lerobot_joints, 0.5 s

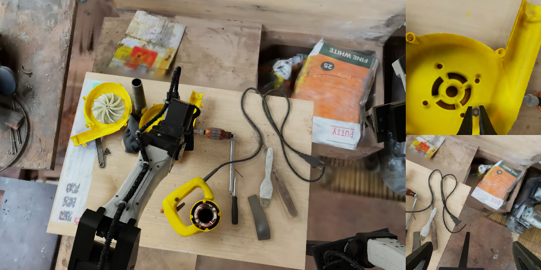R joints -12 76 98 -83 -6 -12, 277 -352 312, 48 0 -87, 3 -100 1, 94. L joints -33 119 84 -34 -8 -19, 409 72 38, 38 -8 -92, -21 -98 0, 9. Camera 136 59 962, 26 -6 -96, -23 -97 0
{"right_j1.pos": -11.9, "right_j2.pos": 76.4, "right_j3.pos": 98.0, "right_j4.pos": -83.1, "right_j5.pos": -5.8, "right_j6.pos": -12.3, "right_grip.pos": 100, "left_j1.pos": -33.0, "left_j2.pos": 119.5, "left_j3.pos": 84.4, "left_j4.pos": -33.5, "left_j5.pos": -8.1, "left_j6.pos": -19.2, "left_grip.pos": 9}

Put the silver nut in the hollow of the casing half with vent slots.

{"right_j1.pos": -11.9, "right_j2.pos": 76.4, "right_j3.pos": 98.0, "right_j4.pos": -83.1, "right_j5.pos": -5.8, "right_j6.pos": -12.3, "right_grip.pos": 100, "left_j1.pos": -33.0, "left_j2.pos": 120.2, "left_j3.pos": 83.5, "left_j4.pos": -30.9, "left_j5.pos": -8.2, "left_j6.pos": -19.3, "left_grip.pos": 4}
